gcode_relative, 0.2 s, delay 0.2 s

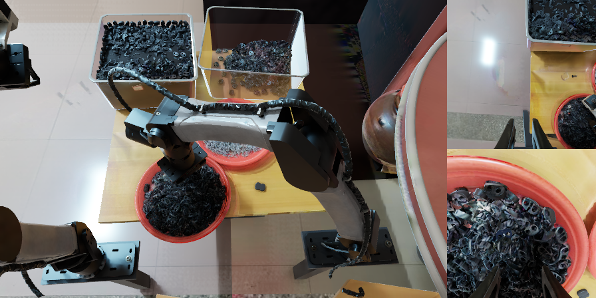R 192 77 55, 4 -4 -100, 62 -78 6, 44. L 277 347 314, 48 -1 -88, 2 -100 2, 20. Camera -121 5 714, 50 -3 -87, -6 -100 0

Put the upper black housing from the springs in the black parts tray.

T1 G91 G1 X37.0 Y-42.2 Z-5.5 A-1.1 B-6.9 C-15.4 S43.8
T2 G91 G1 X0.0 Y0.0 Z0.0 A0.0 B0.0 C0.0 S20.5
